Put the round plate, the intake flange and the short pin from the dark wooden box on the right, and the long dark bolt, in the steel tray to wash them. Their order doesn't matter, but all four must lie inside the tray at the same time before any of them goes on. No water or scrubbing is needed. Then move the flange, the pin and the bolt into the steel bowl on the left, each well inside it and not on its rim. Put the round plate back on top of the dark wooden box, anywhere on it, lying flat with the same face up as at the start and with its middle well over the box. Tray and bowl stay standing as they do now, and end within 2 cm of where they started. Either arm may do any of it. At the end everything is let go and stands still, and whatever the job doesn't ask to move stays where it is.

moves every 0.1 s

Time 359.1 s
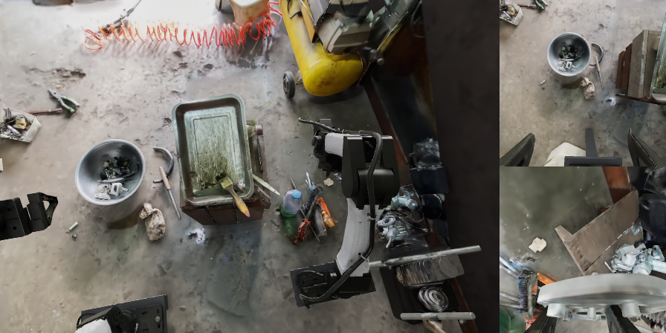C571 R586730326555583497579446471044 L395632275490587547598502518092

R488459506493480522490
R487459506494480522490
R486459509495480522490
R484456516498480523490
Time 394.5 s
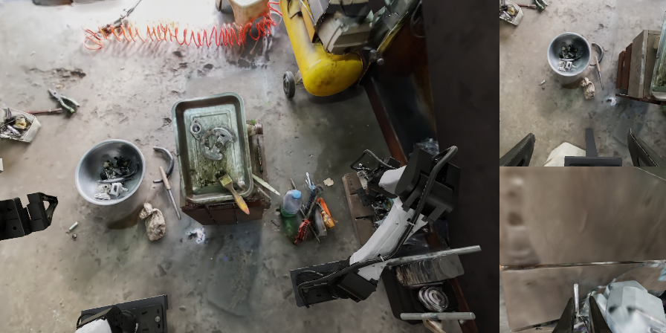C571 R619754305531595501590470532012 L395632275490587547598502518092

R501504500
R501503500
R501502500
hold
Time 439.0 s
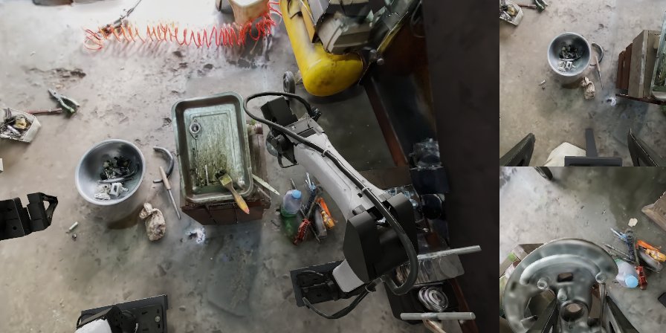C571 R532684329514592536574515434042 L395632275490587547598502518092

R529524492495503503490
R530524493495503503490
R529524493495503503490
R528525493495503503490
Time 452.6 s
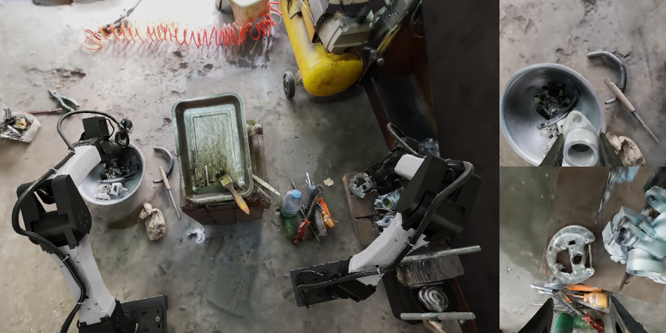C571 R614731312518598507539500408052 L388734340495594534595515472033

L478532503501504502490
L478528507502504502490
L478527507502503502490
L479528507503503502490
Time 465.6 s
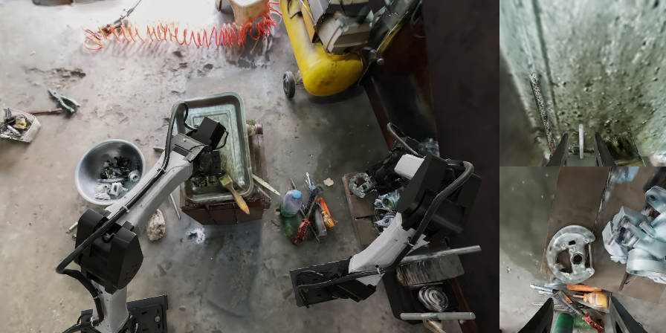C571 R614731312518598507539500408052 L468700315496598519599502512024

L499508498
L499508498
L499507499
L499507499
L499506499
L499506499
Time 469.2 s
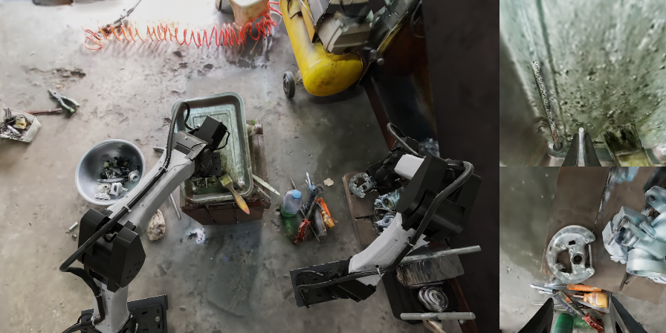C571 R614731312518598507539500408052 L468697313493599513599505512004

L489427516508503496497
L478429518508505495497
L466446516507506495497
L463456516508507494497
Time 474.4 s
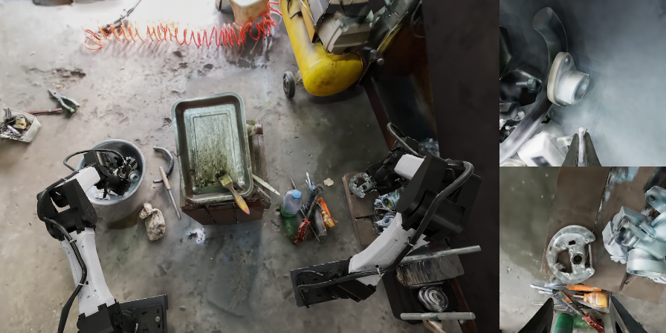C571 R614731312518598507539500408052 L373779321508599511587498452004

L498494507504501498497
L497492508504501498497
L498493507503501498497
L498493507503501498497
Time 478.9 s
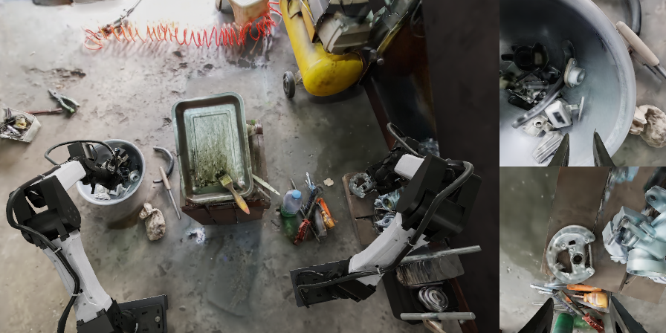C571 R614731312518598507539500408052 L376753322509598518589500455022

L542438497503491498500
L545441495503489498500
L545442494504488498500
L546443494504487498500
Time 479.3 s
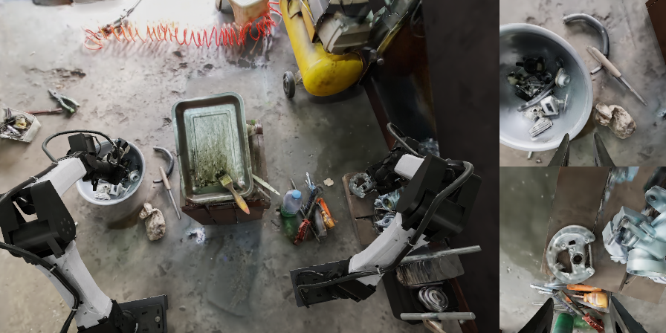C571 R614731312518598507539500408052 L389732322508597524593502462022

L546443493504486498500
L547445493504485498500
L548447491504484498500
L549450488503484498500
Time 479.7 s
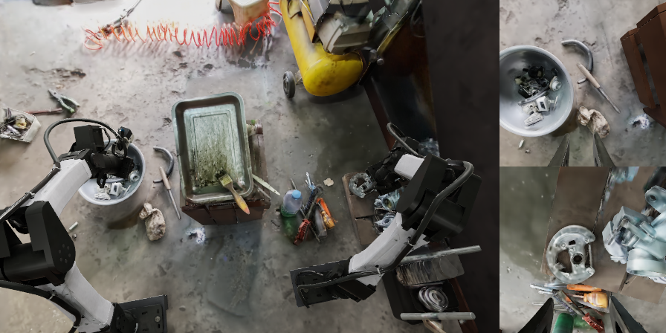C571 R614731312518598507539500408052 L404712323505594533596504473022

L549452487503484498500
L549455487502483498500
L550456487502483498500
L551458487503483499500
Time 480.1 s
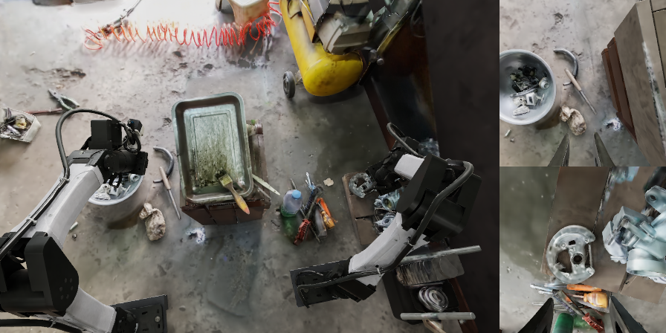C571 R614731312518598507539500408052 L422695321503593538599503485022

L551457491505483499500
L547458494505484499500
L543460498506485500500
L538466499506486500500
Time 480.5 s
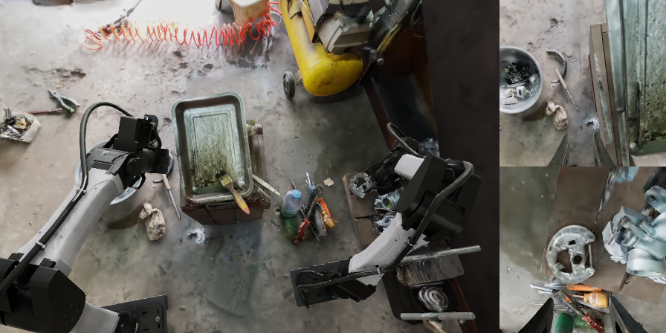C571 R614731312518598507539500408052 L439683318500591541600502496022

L537472499506487500500
L536480498505488500500
L538486498505490500500
L534504497504491501500
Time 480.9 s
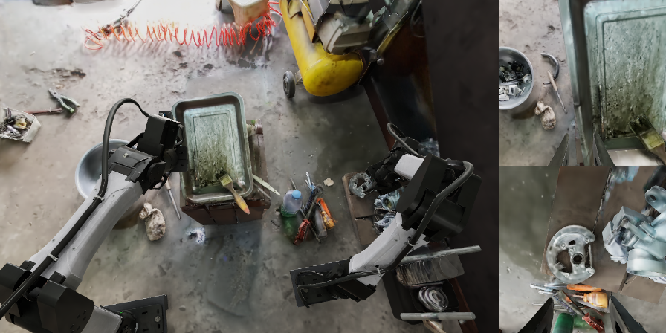C571 R614731312518598507539500408052 L452677318497589546600501503022

L529519497502491501500
L517523498500492502500
L507533496498494503500
L502536496497495503500
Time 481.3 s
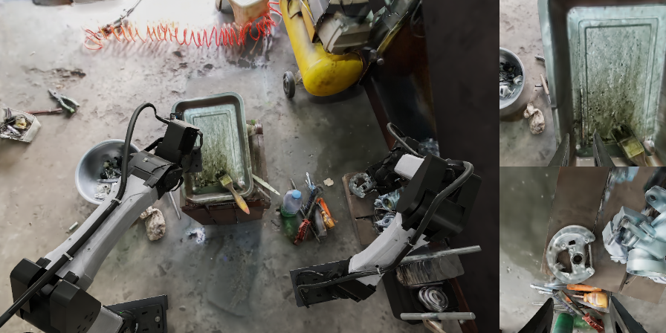C571 R614731312518598507539500408052 L459679319497586550600499508022

L501539493496496504500
L501538492495498504500
L501532491496498504500
L500529492496499504500
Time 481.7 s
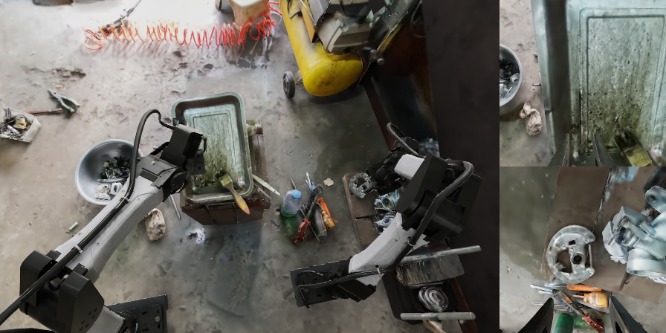C571 R614731312518598507539500408052 L459684319496586550599499511022

L500528492496499504500
L500529492496499505500
L499530491495499505500
L499529491495499504500
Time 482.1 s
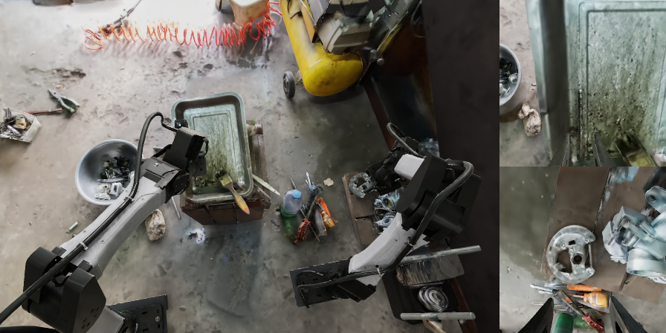C571 R614731312518598507539500408052 L460687319495586550599499511022

L499528492496500504500
L499525492496500504500
L498523491495500504500
L499521491495500504500
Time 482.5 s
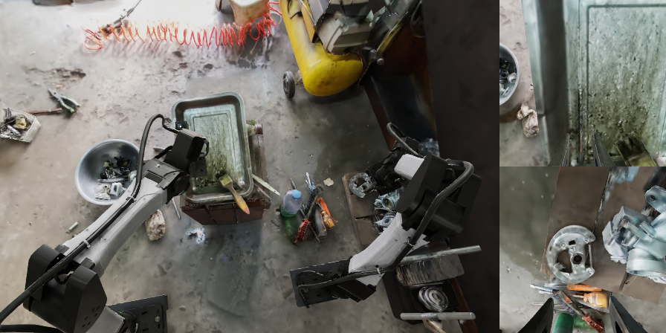C571 R614731312518598507539500408052 L460689319495586550599499511022

L499520492496500504500
L499520492495500504500
L499520491495500504500
L499517492496500504500
L499510494498500503500
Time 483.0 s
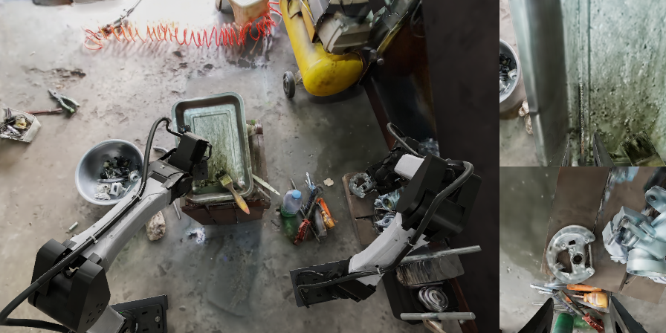C571 R614731312518598507539500408052 L460693317494588548599502510022

L499503498
hold
hold
hold
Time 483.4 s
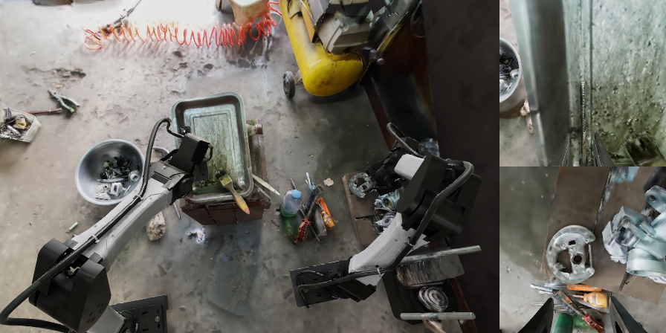C571 R614731312518598507539500408052 L459694317492588547599503511022

hold
L501506499500499499500
L502510498
L502511498
L502510499
L502508500
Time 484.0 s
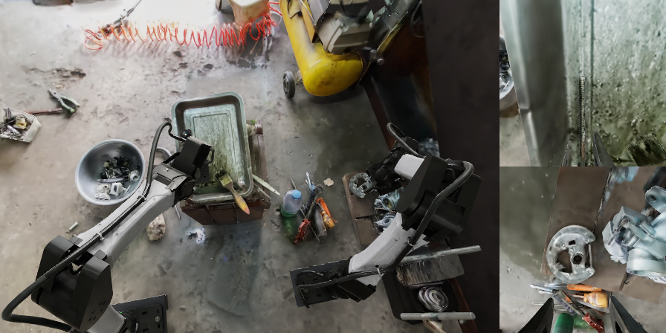C571 R614731312518598507539500408052 L460697316492588547599503512022

L502508500
L502507500
L502507500500499500500
L501506501
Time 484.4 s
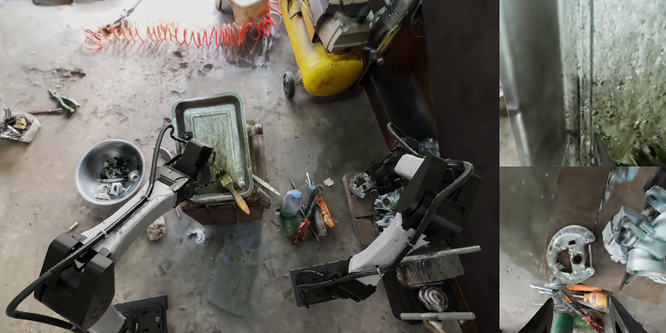C571 R614731312518598507539500408052 L460699316492588546599503512022

L501505501
L501504501
L501502501
L501501501
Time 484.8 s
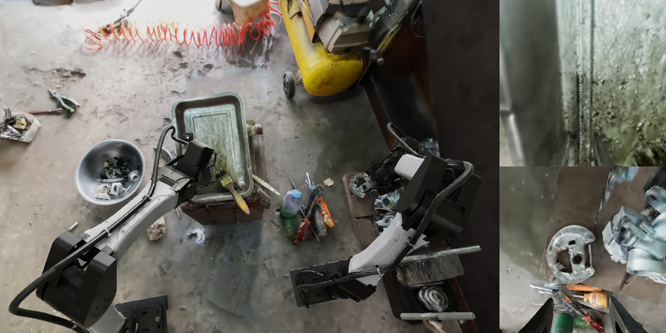C571 R614731312518598507539500408052 L460701315491588546599503512022

hold
hold
hold
hold
hold
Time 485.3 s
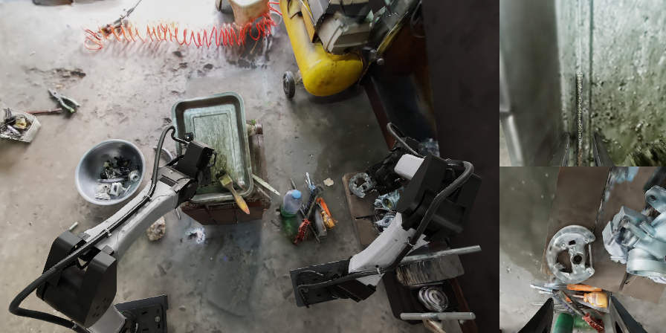C571 R614731312518598507539500408052 L460701316491588547599503513022

hold
L500502501
L500504501
L500504501
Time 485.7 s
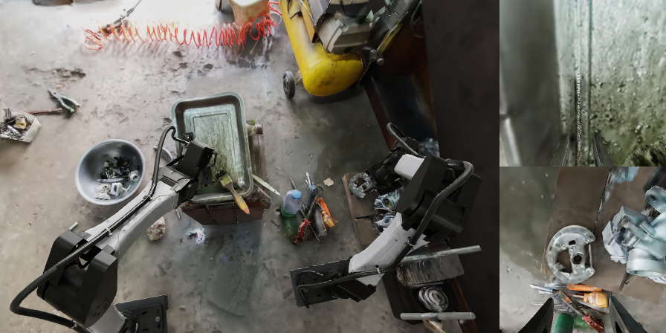C571 R614731312518598507539500408052 L460701316492588547599503513022

L499503500
L499503500500500500478
L499503500500500500478
L499503499499500500494
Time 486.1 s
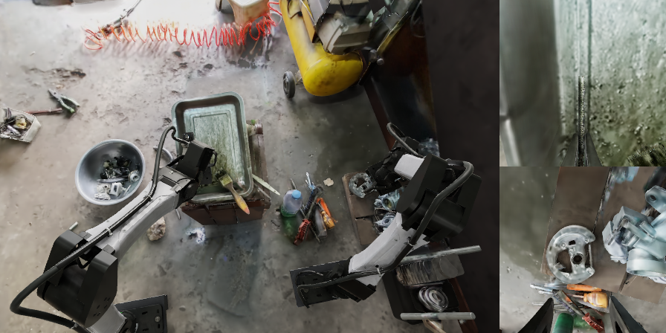C571 R614731312518598507539500408052 L460701316491587548599503513006

L499503498499500500495
L499503498499500500495
L499503498499500500495
L499503499
L499503499
L499503498
L499503499
L499503499
L499503499
L499503499
L499503498
L502495502501500498495
L505486506503500497495
L505477506503500497495
L504468506503500497495
L499449508503499496495
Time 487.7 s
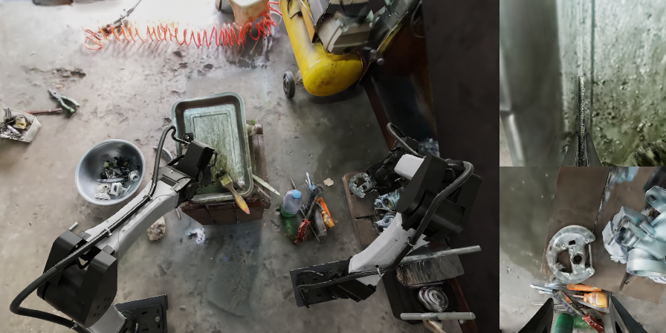C571 R614731312518598507539500408052 L460700315490589545599505513006

L494430512505499495495
L486427518508498493495
L474432522510497492495
L464453519507497494495
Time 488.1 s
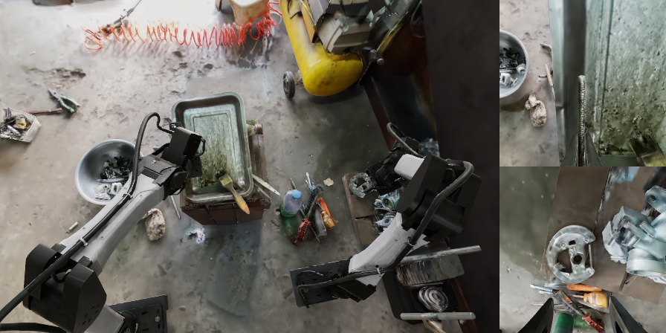C571 R614731312518598507539500408052 L453688317490589544598502517006

L462469516505499495495
L463480514504500495495
L464486512504500495495
L465493509503500496495
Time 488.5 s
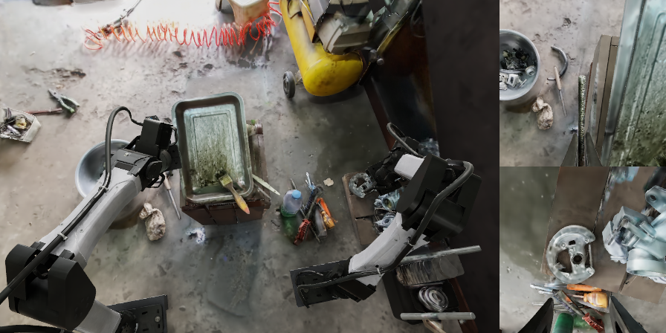C571 R614731312518598507539500408052 L440689321491590543597499522006

L465498507503500496495
L466502507503499496495
L466506506501499496495
L468509507501499496495
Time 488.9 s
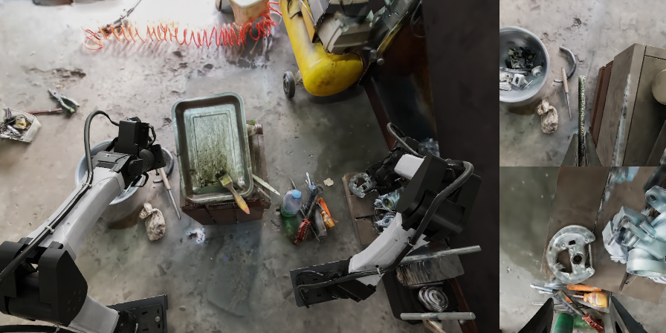C571 R614731312518598507539500408052 L429693323491590543596497526006

L468514508500499496495
L469522505498499496495
L469524505498498496495
L470524505498498496495
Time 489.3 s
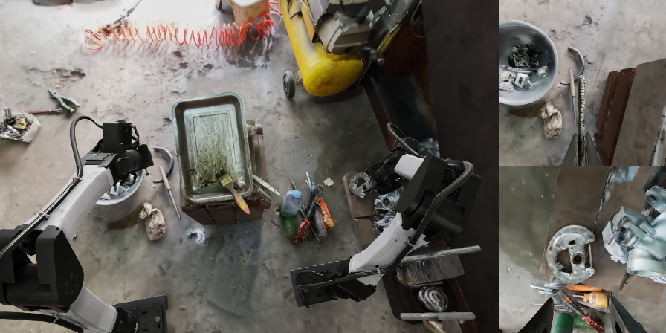C571 R614731312518598507539500408052 L417701325492591541594494532006

L471523506499498496495
L471523506499498496495
L471524505499498496495
L471524506499498496495
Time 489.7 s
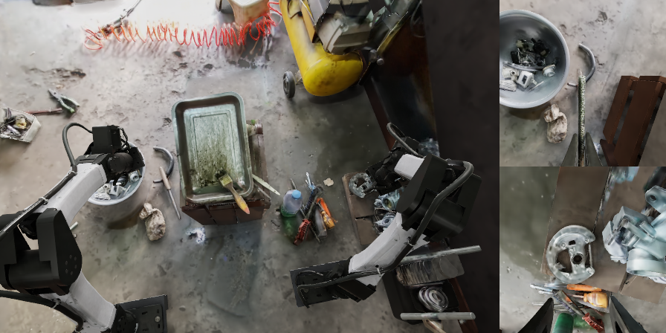C571 R614731312518598507539500408052 L406712325492592538592493538006

L471524507499498496495
L471523509500498496495
L471519514502498497495
L471516518504497497495
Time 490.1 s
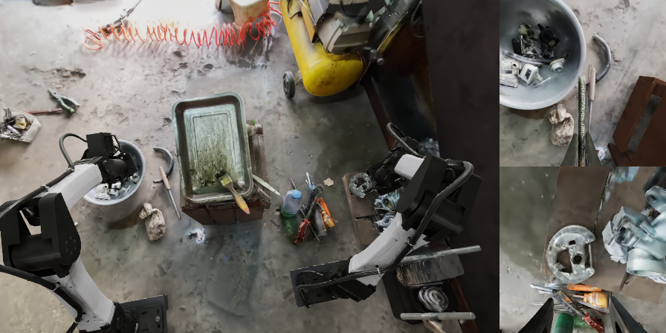C571 R614731312518598507539500408052 L397725323493594532590492544006

L471514520504497497495
L471516519503497497495
L470518519503498497495
L471519519504498497495
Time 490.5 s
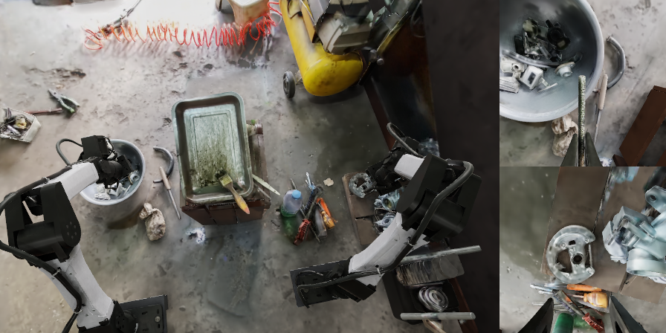C571 R614731312518598507539500408052 L390734325493595530587491549006

L471519518504498498495
L472520517504498498495
L472520518504498498495
L472522517504498498495
